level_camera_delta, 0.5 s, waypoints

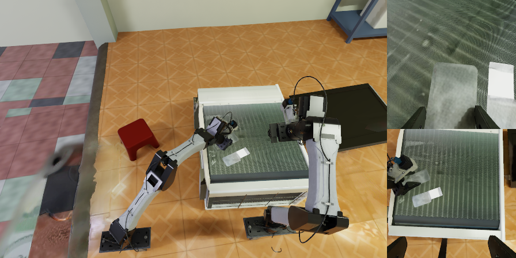R 323 666 433, -5 86 51, 99 0 11, 92. L 157 938 565, 56 75 35, 57 -4 -82, 56. Camera 1319, -2 83 56, 100 2 0

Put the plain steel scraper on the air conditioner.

R500500500 L509533517504496500494
